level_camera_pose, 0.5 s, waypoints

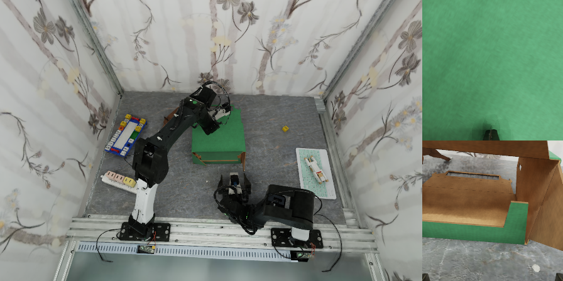R 96 918 348, -3 21 98, 100 -8 4, 94. L 11 833 549, 36 91 22, 50 1 -87, 0. Camera 974, 0 86 50, 100 0 0
R524730337497521598600492504094 L503708387536591522550501413000

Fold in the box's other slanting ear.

R530726344495519598600498505094 L501715384531594514549496413000
